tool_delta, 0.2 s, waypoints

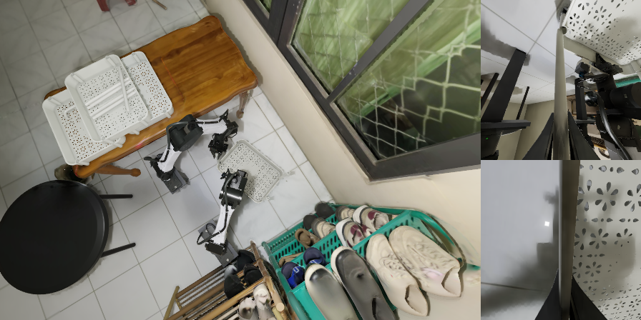R -35 1338 96, -7 99 15, 64 -7 77, 4. L -140 1111 236, -19 79 -58, 96 3 -27, 16. Camera 1402, 0 98 19, 100 0 0

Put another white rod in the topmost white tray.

R500496505502502500496 L478497459497505502484
